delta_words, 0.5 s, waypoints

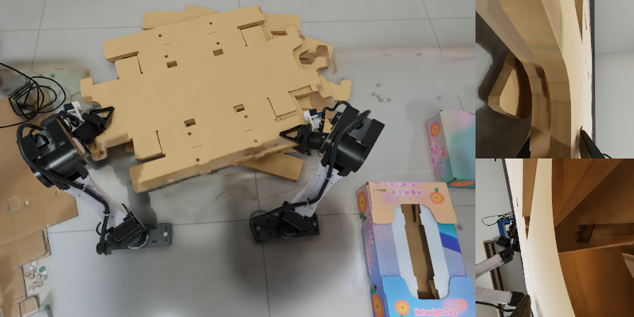R 190 943 443, -87 40 28, 37 92 -13, 40. L -392 950 525, 48 29 83, 28 -94 17, 35. Camera 1007, 3 93 36, 100 -4 0

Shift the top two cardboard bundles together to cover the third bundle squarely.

R up 16 away 3 cw 1 tipleft 1 close 11 L right 1 up 25 away 1 tipaway 2 cw 2 close 11
